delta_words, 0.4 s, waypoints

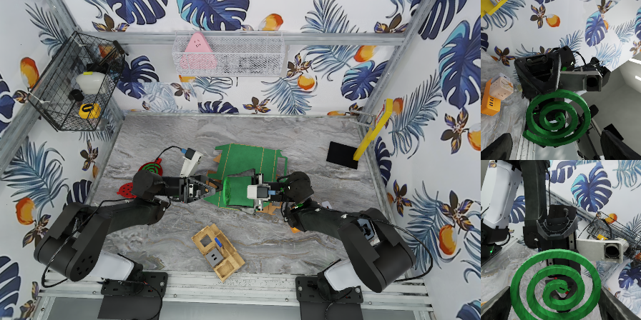R -34 640 328, -99 -11 -3, 3 -48 88, 81. L -76 639 334, 99 -11 -13, -16 -81 -56, 86. Camera 903, -1 83 56, 100 1 0

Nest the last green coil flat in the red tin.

R right 0 tipaway 0 open 1 L right 12 up 1 near 5 tipaway 1 open 1
